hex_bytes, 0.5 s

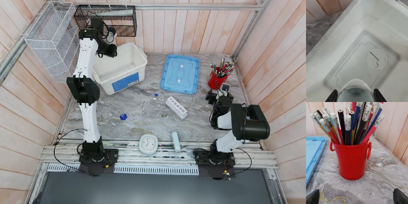R 379 779 538, 30 21 93, 95 -2 -31, 92. L -248 651 729, 17 85 49, 93 2 -36, 44. Camera 880, -1 86 52, 100 1 0

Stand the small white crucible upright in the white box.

80080080080080080000059780ABAA7836A484D92D
